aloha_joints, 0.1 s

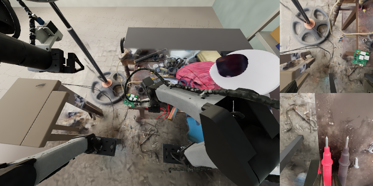R joints 34 102 57 -46 0 -55, 235 -69 16, -1 -1 -100, 100 -1 -1, 16. L joints 14 77 98 -83 7 11, 277 278 318, 48 0 -88, 2 -100 1, 93. Camera 66 -18 574, 43 7 -90, 9 -100 -3
[0.239, 1.343, 1.708, -1.449, 0.115, 0.184, 1.00, 0.599, 1.778, 0.988, -0.796, 0.003, -0.958, 0.18]

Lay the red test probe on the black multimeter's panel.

[0.239, 1.343, 1.708, -1.449, 0.115, 0.184, 1.00, 0.597, 1.780, 0.986, -0.786, 0.002, -0.954, 0.17]
